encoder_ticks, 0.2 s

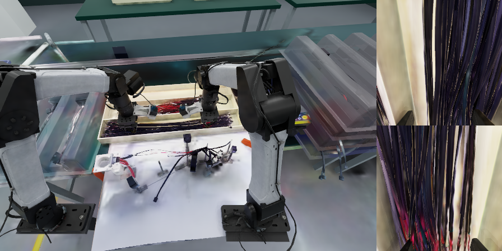R joints 19 120 88 -58 0 -77, 373 -185 45, 1 0 -100, 99 10 1, 56. L joints -28 119 86 -56 0 56, 348 128 44, 3 -1 -100, -99 -11 -2, 60. Camera -65 -108 607, 59 0 -81, 0 -100 0
2263,3408,3046,1393,2051,1167,56,1733,3402,3031,1409,2046,2681,60

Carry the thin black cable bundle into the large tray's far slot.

2262,3425,3035,1407,2051,1167,57,1731,3414,3016,1417,2044,2674,60
